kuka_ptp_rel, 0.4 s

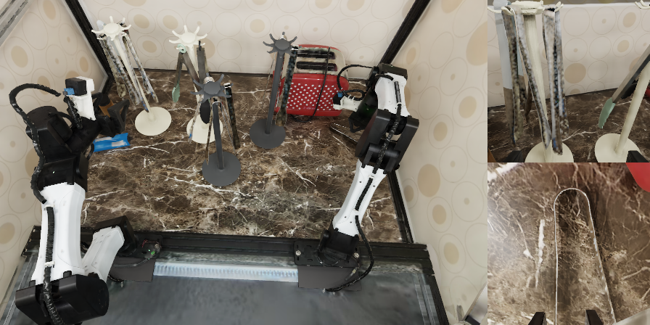R joints -17 133 121 -77 0 -71, 438 -435 80, 2 1 -100, 81 -59 1, 28. L joints 18 43 43 -9 32 5, 301 310 322, 96 -25 -14, -25 -97 1, 73. Camera -158 -40 862, 48 0 -88, 4 -100 2

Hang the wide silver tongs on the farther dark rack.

R: PTP_REL {A1 0.56, A2 -2.10, A3 -9.99, A4 8.48, A5 -0.16, A6 0.76}
R: GRIP(28.4)
L: GRIP(72.2)
